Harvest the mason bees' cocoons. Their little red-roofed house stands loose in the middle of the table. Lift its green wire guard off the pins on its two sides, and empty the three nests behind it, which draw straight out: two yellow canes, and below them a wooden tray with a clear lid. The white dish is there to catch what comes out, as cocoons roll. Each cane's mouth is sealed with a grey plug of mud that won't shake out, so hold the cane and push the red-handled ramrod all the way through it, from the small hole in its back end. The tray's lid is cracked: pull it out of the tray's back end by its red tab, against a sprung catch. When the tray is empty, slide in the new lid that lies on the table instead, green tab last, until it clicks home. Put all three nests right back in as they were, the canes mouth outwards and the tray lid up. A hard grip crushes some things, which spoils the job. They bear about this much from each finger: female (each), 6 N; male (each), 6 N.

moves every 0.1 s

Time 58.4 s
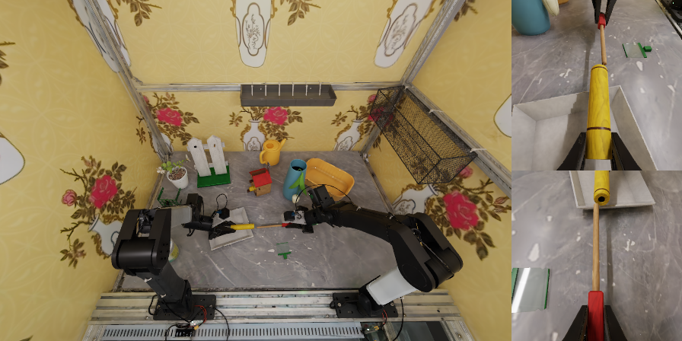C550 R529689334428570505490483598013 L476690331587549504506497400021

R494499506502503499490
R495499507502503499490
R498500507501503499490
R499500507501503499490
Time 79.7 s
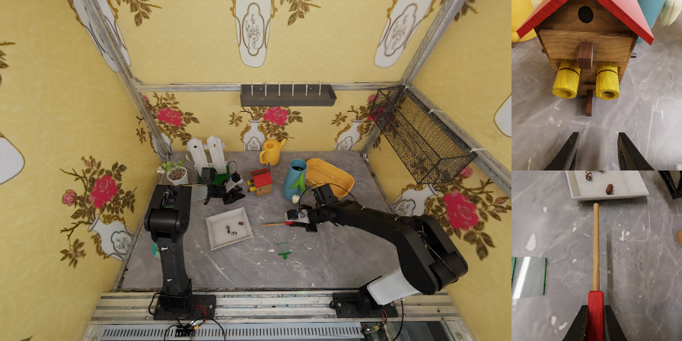C550 R533688335430571508493482598013 L483693377581551528534497406035

L510486498505502498500
L512487499503502498500
L512489498
L511490499
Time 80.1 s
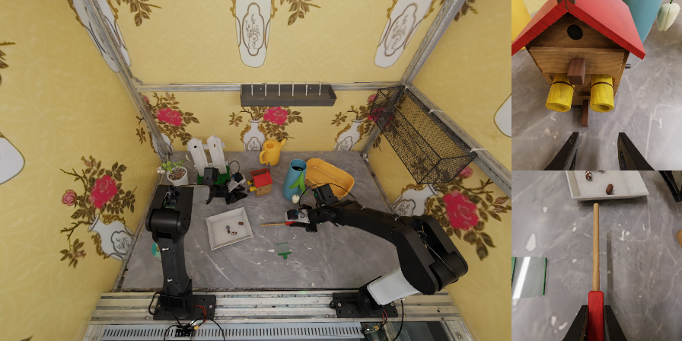C550 R533688335430571508493482598013 L486692377582550528532499405035

L510490501
L508491503
L505491503
L502492503
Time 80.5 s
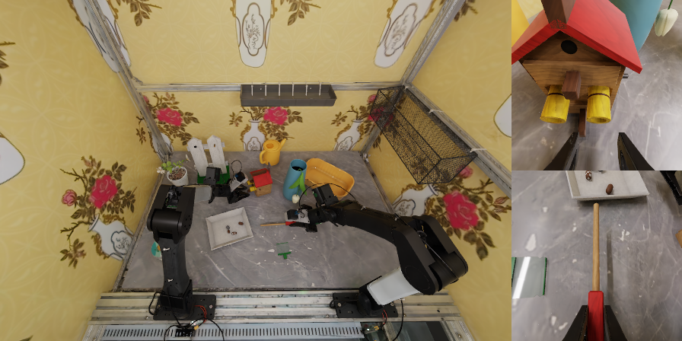C550 R533688335430571508493482598013 L488691377583549527532499405035

L501494501
L501494501
L501494501
L501495500
L501495500
L501495500
L500495500
L500495500
L500496500
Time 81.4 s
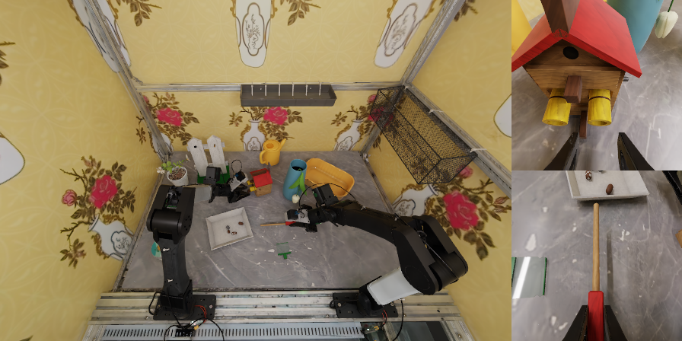C550 R533688335430571508493482598013 L488690377583549528532500405035

L500498500
hold
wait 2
L502501500
L504500501
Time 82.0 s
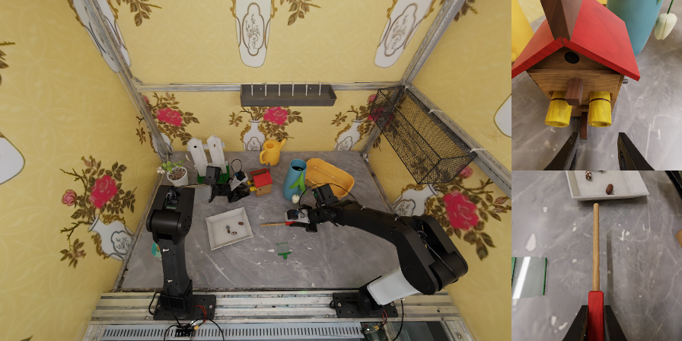C550 R533688335430571508493482598013 L489689377583549528532500405035

L507500502500501500500
L508499503
L508500506
L507502507
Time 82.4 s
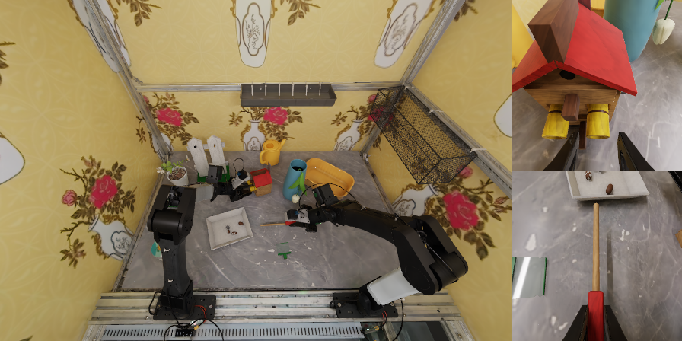C550 R533688335430571508493482598013 L491688378583548528531501405035

L506504507
L506508504
L507511501
L508513499
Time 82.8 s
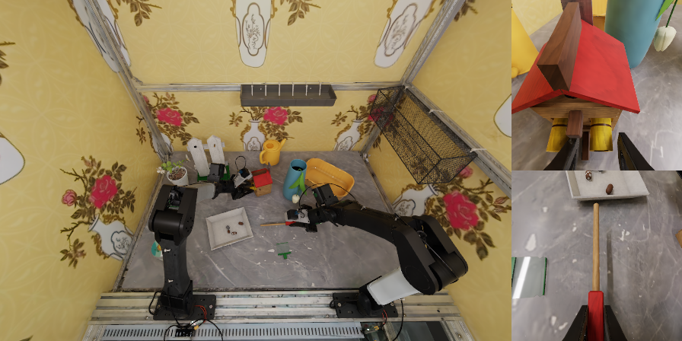C550 R533688335430571508493482598013 L494686379583547528531503405035

L506513499
L503513500
L501513500
L501513499
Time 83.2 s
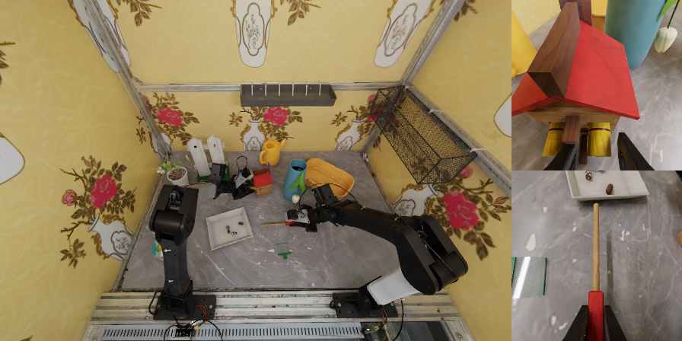C550 R533688335430571508493482598013 L494686379583548528531502405035

L501513499
L501513499
L501512499
L501511499
L500508498
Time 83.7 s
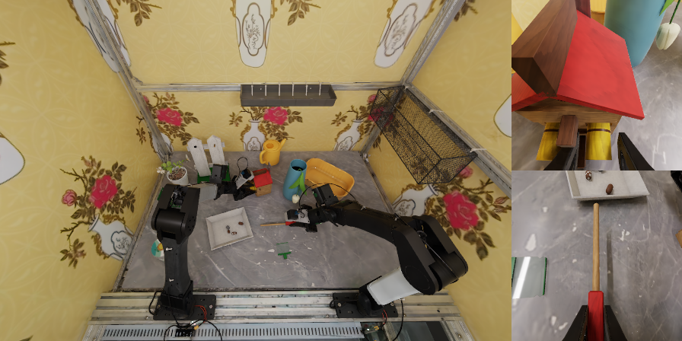C550 R533688335430571508493482598013 L495688379583548528531501405035

L499504499
hold
hold
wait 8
L500501499500500500465
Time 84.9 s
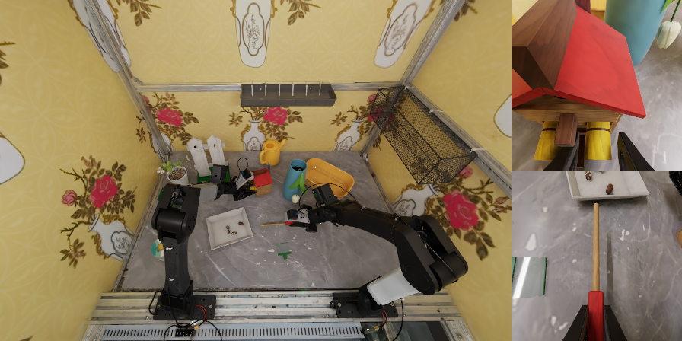C550 R533688335430571508493482598013 L495689379583548528531501405028

L500501499500500500465
L500501499499500500480
L500501499500500500480
L499501499500500500480
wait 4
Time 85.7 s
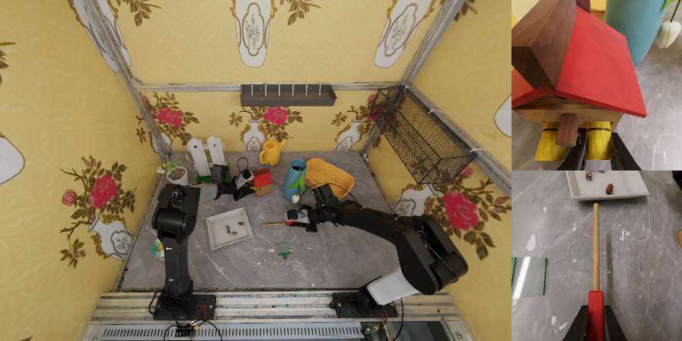C550 R533688335430571508493482598013 L495689379583548528531501405021

hold
hold
L495501496
L489501494
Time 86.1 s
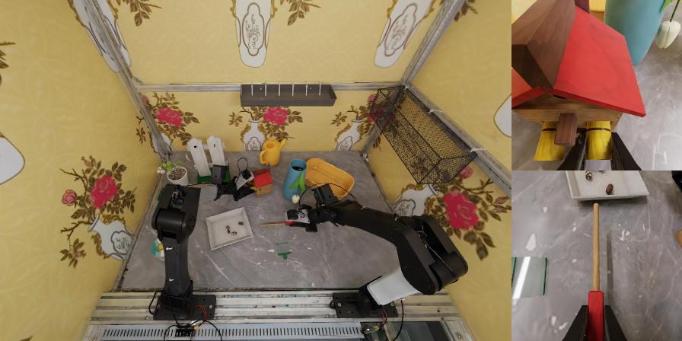C550 R533688335430571508493482598013 L495689379583548528531502405021

L483501490
L476501487
L470500486
L468500485497500501490
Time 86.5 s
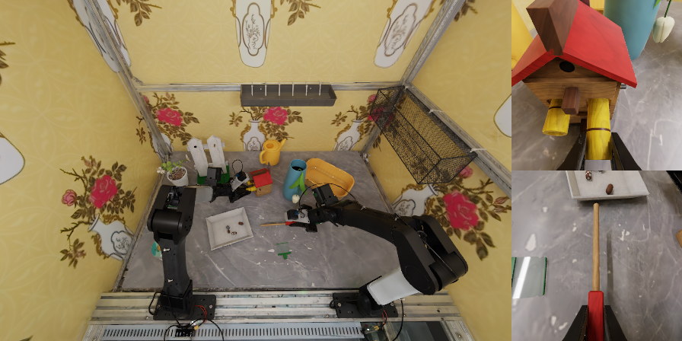C550 R533688335430571508493482598013 L489689377584546528531503405021

R500501502 L467500485497500501490
R500502504 L467500485498500502490
R500502504 L466500485
R500500504 L467499485
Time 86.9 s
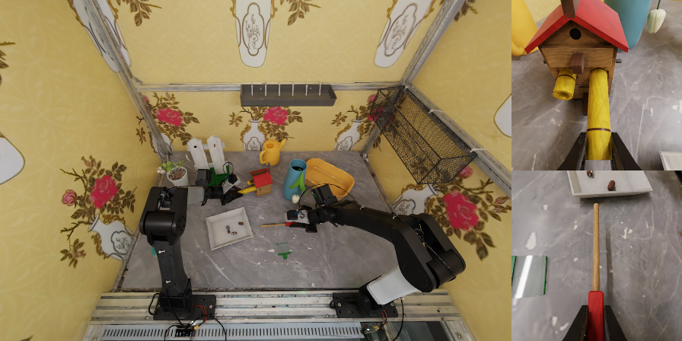C550 R533689335431572507493484598013 L480690374584546528531501405021

R499497504 L476498488
R499496504 L487495492
R498496504 L495480485503503499490
R498496504 L495471474504504496490
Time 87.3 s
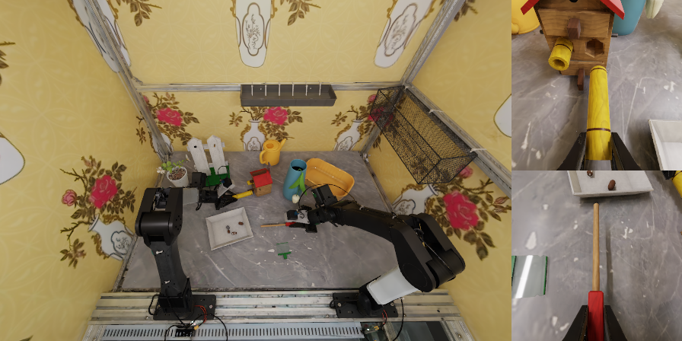C550 R533690335431572507493484598013 L475693369583549526532496405021

R498496504 L494465467504505495490
R499496504 L496466464505508494490
R499497503 L501472461504511494490
R499498502 L506481453501513495490
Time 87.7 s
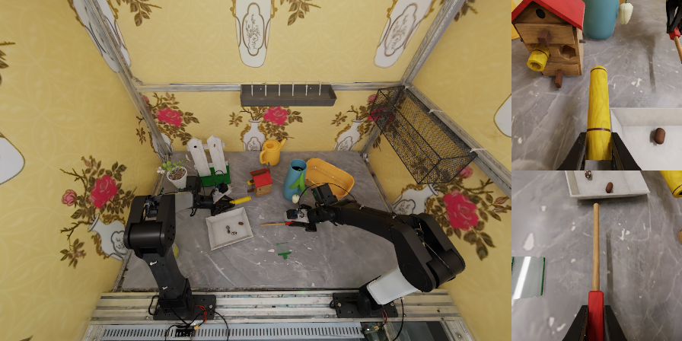C550 R533689336430572507492482598013 L473688359585548523528496404021

L507487450500514497490
L507489451501514498490
L506490455502513499490
L506490463502511499490
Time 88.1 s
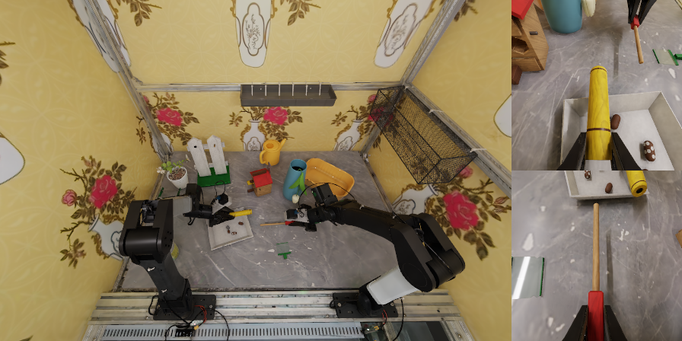C550 R533689336430571508492482598013 L474689344587549510515494401021

L506491470502509499490
L506493476503506498490
L505494480503505498490
L505494483504504498490
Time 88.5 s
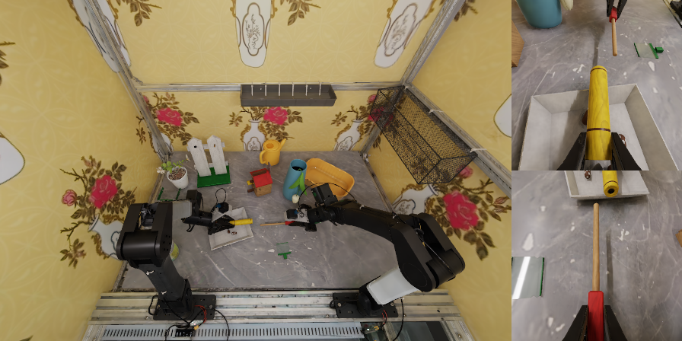C550 R533689336430571508492482598013 L475691336587549505510492401021

L505492490505503499490
L505491492505503499490
L504491494505503499490
L503492495505502499490
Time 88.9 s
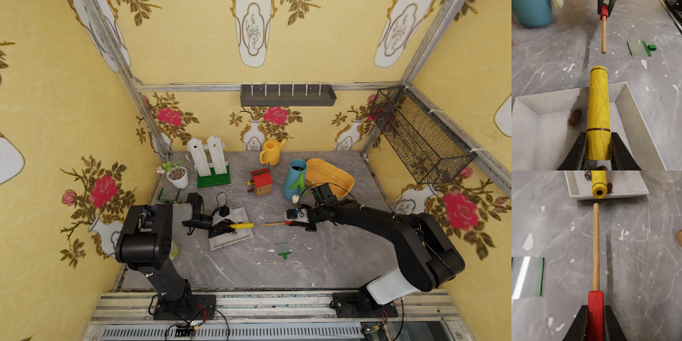C550 R533689336430571508492482598013 L475692332587550504508492401021

L503493494505502499490
L503492496505502499490
L503490500505502499490
L502490502505501499490
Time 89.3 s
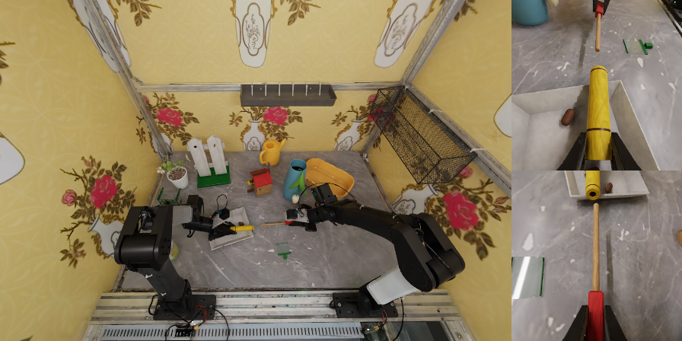C550 R533689336430571508492482598013 L476693330587550503508493401021

L502490502504501499490
L502490502504501499490
L502489502504501499490
L502491502503501499490
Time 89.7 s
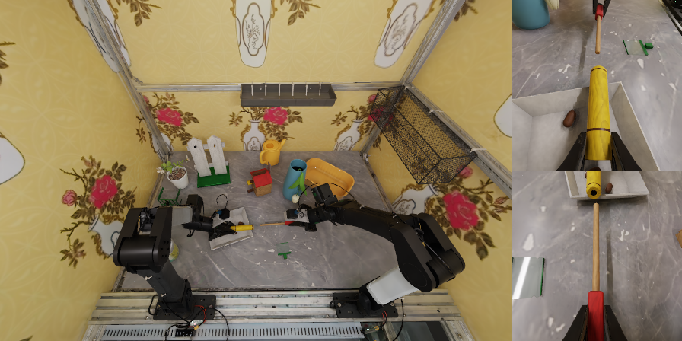C550 R533689336430571507492482598013 L476691331587549504507496400021

L501493501
L501497500
L501497500
L501497501
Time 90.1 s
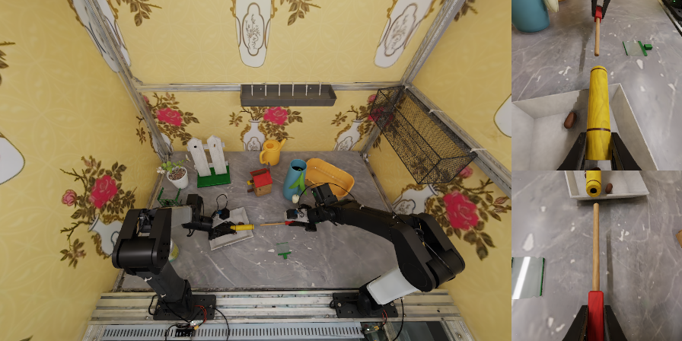C550 R533689336430571507492482598013 L476691331587549504507496400021

L500497501
L500497502
L500498502
L501498501
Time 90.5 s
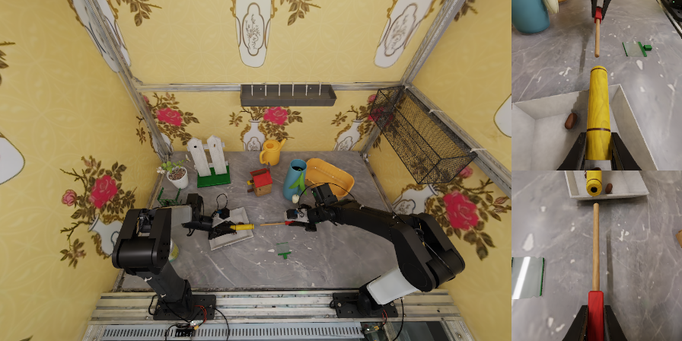C550 R533688336430571507492482598013 L476690331587549504507496400021

hold
hold
hold
hold
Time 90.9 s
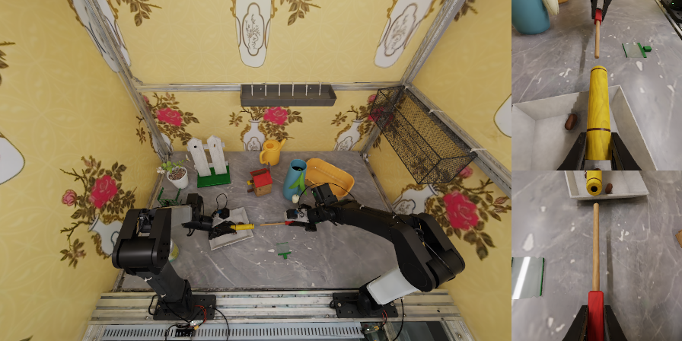C550 R533688336430571507492482598013 L476690331587549504506496400021

hold
R495501499
R492501498499500501490
R490502498
R489502498
R488502497
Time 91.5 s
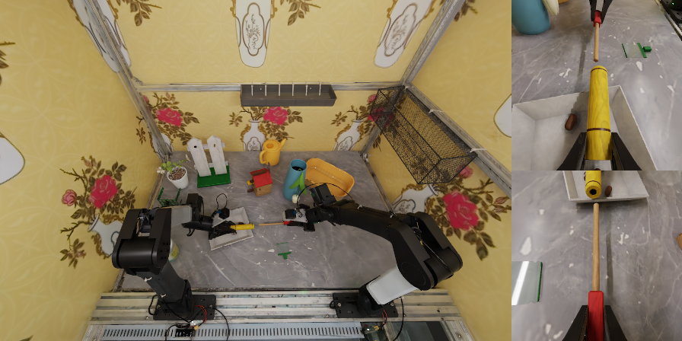C550 R531689336430571507492482598013 L476690331587549504506496400021

R489501498499500501490
R492501499
R493501500
R492501500
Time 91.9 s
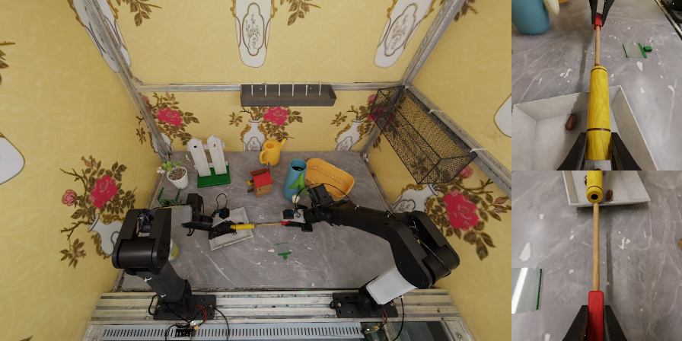C550 R529689336429570507492482598013 L476690331587549504507497400021

R493500499
R495500499
R498501500
R498501500
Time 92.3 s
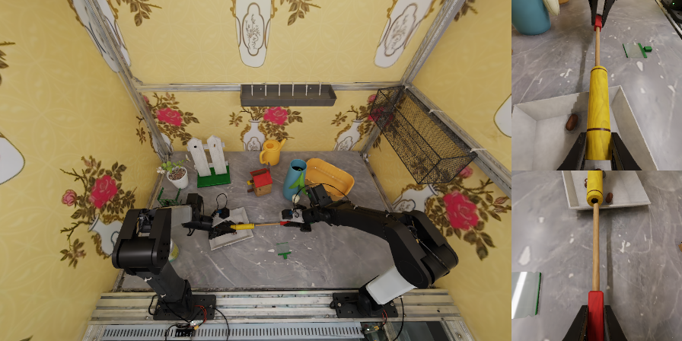C550 R528689336429570507492482598013 L476690331587549504507497400021

R498501499
hold
hold
hold
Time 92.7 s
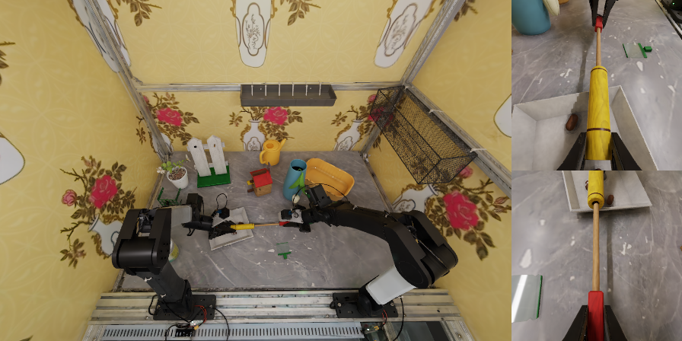C550 R527689335428570506492483598013 L476690331587549504507497400021

R502501501
R501501501
hold
hold
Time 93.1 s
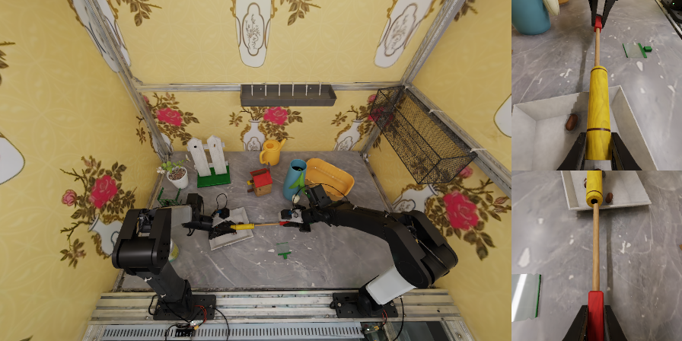C550 R527689336429570507493483598013 L476690331587549504507497400021

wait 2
R498500498
R496500495500498500490
R494500493500497500490
R495500494
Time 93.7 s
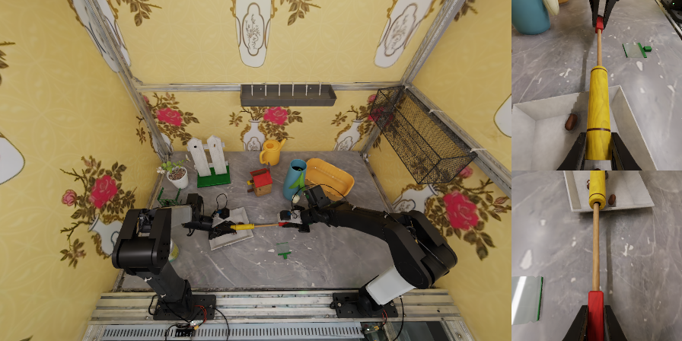C550 R526689335429570506491483598013 L476690331587549504507497400021

R495499498500500500490
R493498499500502499490
R493498499
R495498499
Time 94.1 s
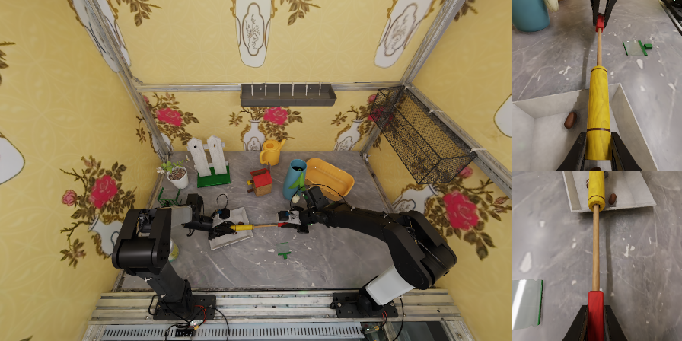C550 R525690334430571507492483598013 L476691331587550504507496400021

R497497500 L501498501
R499498500
R500498500
R500498500
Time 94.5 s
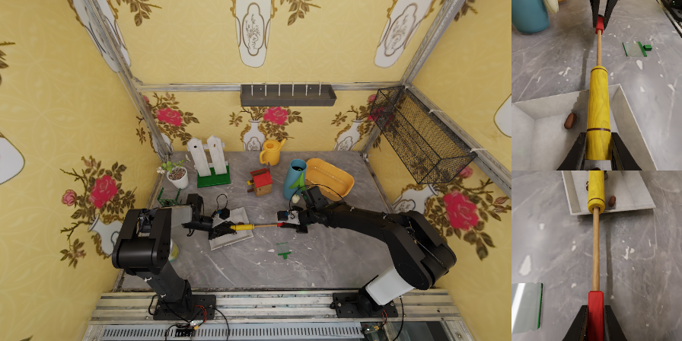C550 R524689334430571507493483598013 L476690331587549504507496400021

R500498500
hold
R500498500
hold
R500498501
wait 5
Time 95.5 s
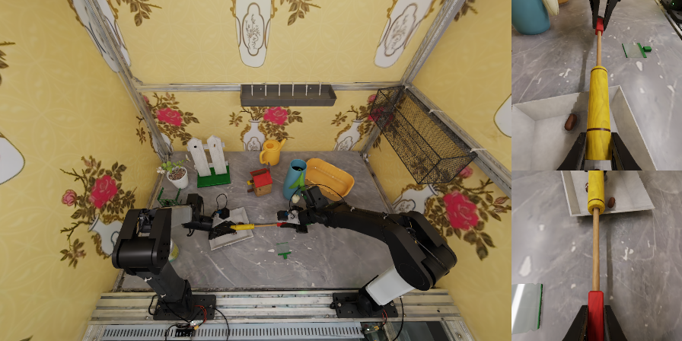C550 R524689334430571507493483598013 L476690331587549504507497400021

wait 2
R497498499501499501490 L502500500
R494497499 L504499500500501499490
R490495498501498503490 L506498499
R487493498501497504490 L508496499501501498490
R487493498501497505490 L508496500501501498490
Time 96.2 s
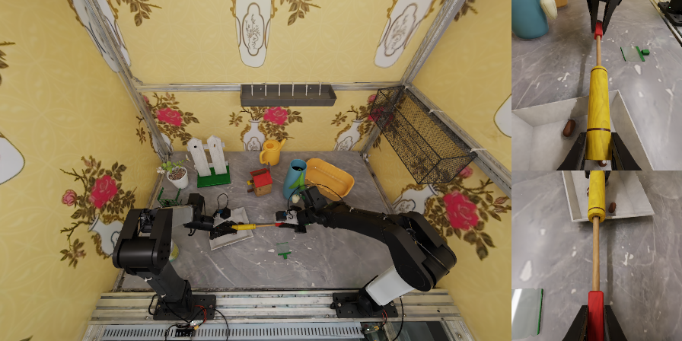C550 R522688334429570507491481598013 L478689331588547503505496400021

R486492498501496506490 L507496500501501497490
R486492497500496507490 L506497499
R485492496500496507490 L507497498501501498490
R485493496499496506490 L508498498
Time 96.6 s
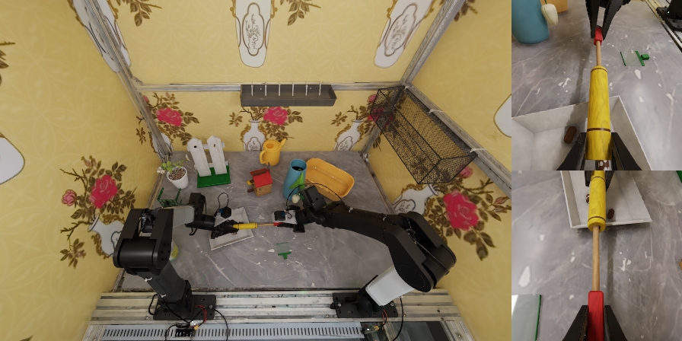C550 R521687334428569507491480598013 L479688331589545503505497400021

R483493496500496506490 L510498498
R481494496500496506490 L511499497
R481495496500496505490 L510500497
R483499497499498504490 L508502498500500502490
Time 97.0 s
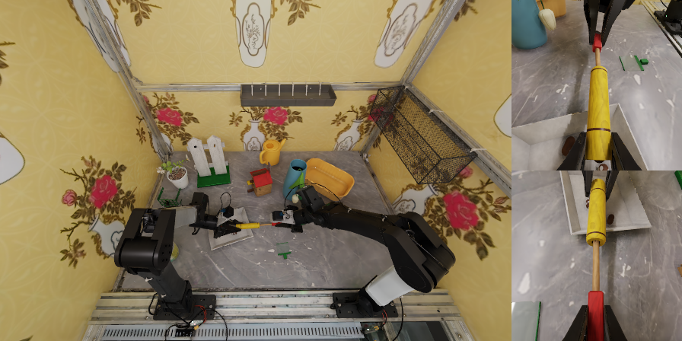C550 R518686334428569508491480597013 L482688331590544502504496400021

R484502498498499503490 L508503499501499503490
R484504499498499502490 L509505499501499504490
R484506500498500501490 L509506500501498505490
R487506500 L506506500501498504490
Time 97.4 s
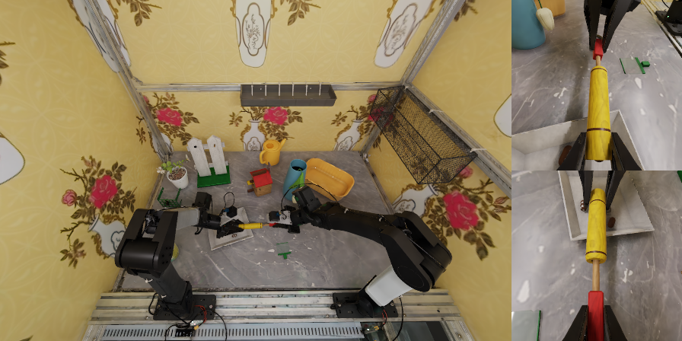C550 R515687333429570508491481598013 L485688331589545501504495400021

R489507501498500501490 L505506500501498504490
R490508502498501500490 L504507501501497505490
R491509502 L504507501501497505490
R492510501498501499490 L503507501501497505490
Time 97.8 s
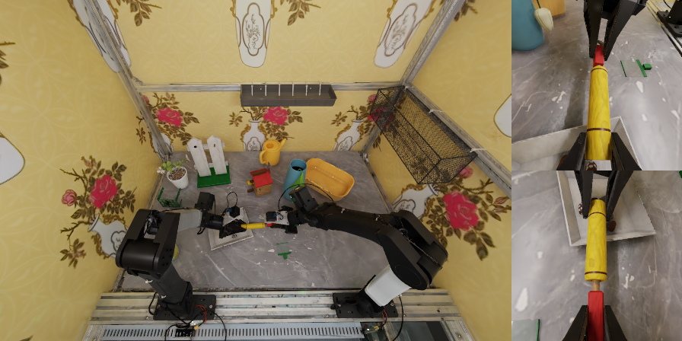C550 R513687333429570508492481598013 L487688331589545502504495400021

R495509502 L500507501501497505490
R496509502 L498507501501498505490
R498509502 L497506500502498505490
R498509501 L497507500502498505490
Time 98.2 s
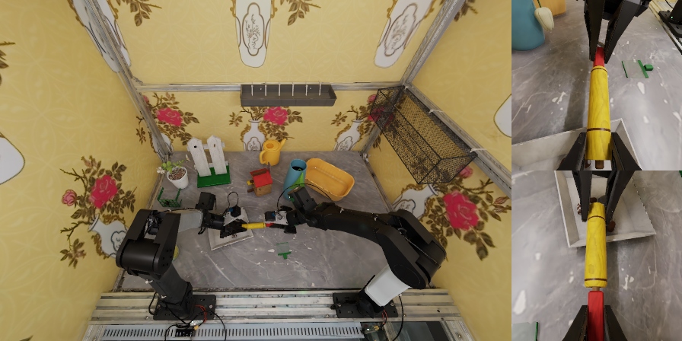C550 R513687333430571508492481598013 L488689331589546502505495400021

R498508501 L497506500501498505490
R498508501 L497506500500499504490
R498506501 L498505500
R498503500 L499503500
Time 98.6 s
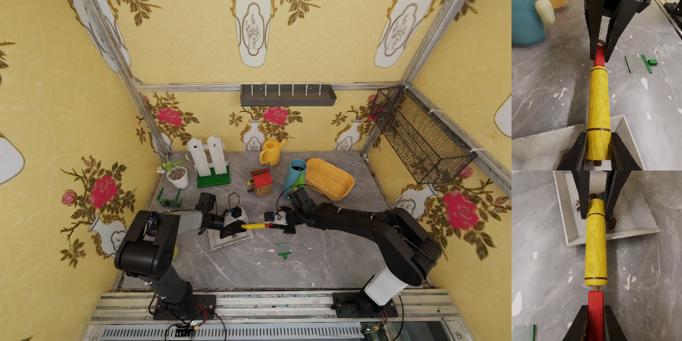C550 R512689334430571508493482598013 L487690332587549504507496400021

hold
hold
hold
R514499501 L491500499
R528500503 L482500499500499500490
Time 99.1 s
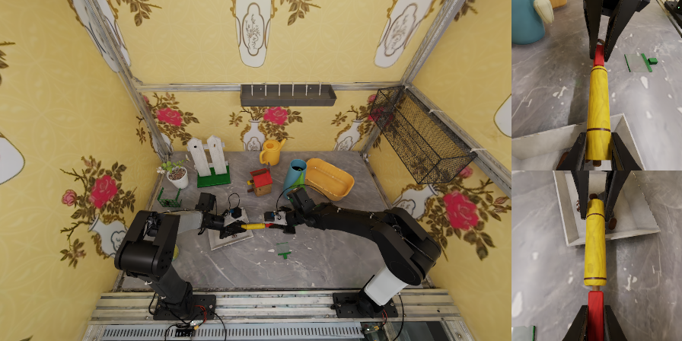C550 R513690334430571507492483598013 L486690332587549504507497400021

R540500502 L476500499
R548499502 L473499498
R549496499 L475497496
R547496497 L477497494499503497490
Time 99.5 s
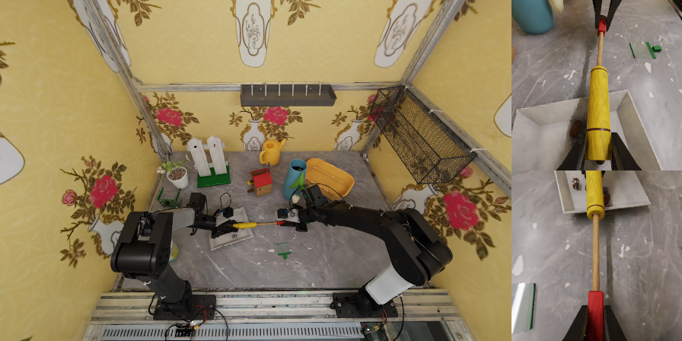C550 R526690337430571508495484599013 L478690333585551508509499400021

R524491483500496501490 L485498492498503496490
R502487468498495503490 L494499491497503496490
R482482454495492505490 L500498494498503496490
R472486453493492506490 L500489510498498494490
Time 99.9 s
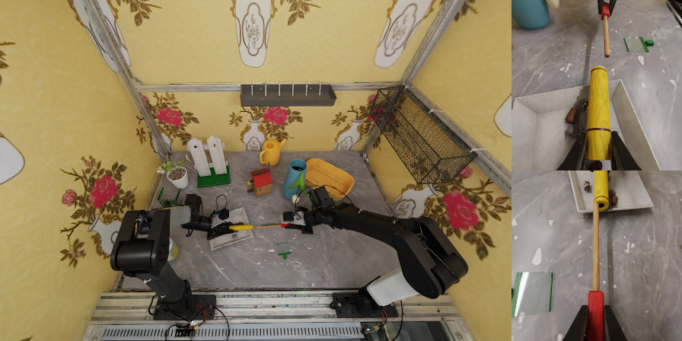C550 R527686331428569506491483598013 L475691331586551505507498400021

R470493458490495506490 L499480523498494492490
R470500462489497505490 L498474534498491490490
R469502466490498503490 L498478541498490491490
R467503471491498502490 L500484546498490492490
